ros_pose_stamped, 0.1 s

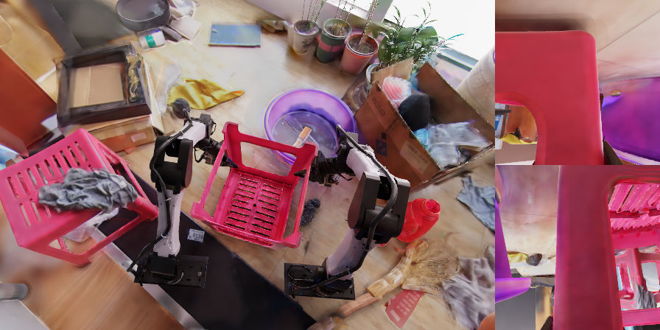R 371 -159 174, 11 78 -62, -98 20 7, 37. L 417 71 100, -16 -79 -59, 99 -15 -6, 35. Camera -25 16 1001, 43 1 -90, 7 -100 2
right_pose: {position: {x: 0.3705, y: -0.1588, z: 0.1736}, orientation: {x: -0.557, y: 0.706, z: 0.300, w: 0.318}}
right_gripper: {position: 0.0374}
left_pose: {position: {x: 0.4165, y: 0.0712, z: 0.1002}, orientation: {x: 0.668, y: 0.593, z: -0.359, w: 0.272}}
left_gripper: {position: 0.0354}

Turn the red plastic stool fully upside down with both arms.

right_pose: {position: {x: 0.3723, y: -0.1592, z: 0.1751}, orientation: {x: -0.565, y: 0.703, z: 0.293, w: 0.317}}
right_gripper: {position: 0.0588}
left_pose: {position: {x: 0.4152, y: 0.0717, z: 0.0949}, orientation: {x: 0.669, y: 0.594, z: -0.357, w: 0.269}}
left_gripper: {position: 0.0591}
